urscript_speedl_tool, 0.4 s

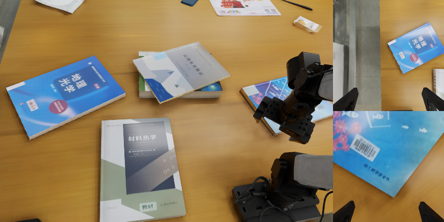R 359 528 357, 15 97 19, 82 -1 -58, 95. L -393 249 325, -7 88 47, 99 0 16, 95. Camera 567, 8 80 60, 100 -9 0

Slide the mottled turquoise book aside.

speedl(in_tool([0.007, -0.004, 0.034, -0.01, 0.01, 0.01]), a=5) # right
rq_move(0) # right
speedl(in_tool([0.000, 0.000, 0.000, 0.00, 0.00, 0.00]), a=5) # left
rq_move(0) # left
